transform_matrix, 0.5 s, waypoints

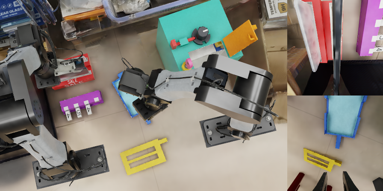R 111 -10 132, -15 14 -98, 38 -91 -19, 28. L 294 264 127, 3 2 -100, -100 0 -3, 7. Camera -8 36 1157, 16 -4 -99, -23 -97 0
right matrix: 0.914 0.376 -0.154 0.111 0.397 -0.907 0.139 -0.010 -0.088 -0.188 -0.978 0.132; gripper: 0.028
left matrix: -0.001 -1.000 0.029 0.294 -1.000 0.002 0.018 0.264 -0.018 -0.029 -0.999 0.127; gripper: 0.007

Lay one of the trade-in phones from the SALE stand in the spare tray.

right matrix: 0.847 0.453 -0.277 0.143 0.525 -0.794 0.308 0.006 -0.080 -0.406 -0.910 0.196; gripper: 0.030
left matrix: -0.136 -0.972 0.193 0.278 -0.990 0.127 -0.060 0.245 0.034 -0.199 -0.979 0.167; gripper: 0.000
